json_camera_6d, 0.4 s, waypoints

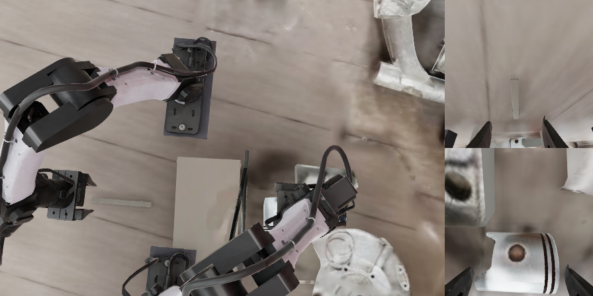R 132 150 1016, -10 15 98, -4 99 -16, 91. L -293 110 1017, 34 16 93, 8 -99 14, 50. Camera 1089, 0 -18 -98
{"right": {"position": [0.132, 0.150, 1.016], "rotation": [0.994, 0.059, 0.092, -0.044, 0.987, -0.157], "gripper": 0.091}, "left": {"position": [-0.293, 0.110, 1.017], "rotation": [-0.936, -0.024, 0.352, 0.077, -0.987, 0.138], "gripper": 0.050}}

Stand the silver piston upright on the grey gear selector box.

{"right": {"position": [0.135, 0.151, 0.980], "rotation": [0.997, -0.070, 0.042, 0.076, 0.982, -0.170], "gripper": 0.092}, "left": {"position": [-0.298, 0.112, 1.000], "rotation": [-0.948, -0.020, 0.319, 0.078, -0.982, 0.170], "gripper": 0.050}}
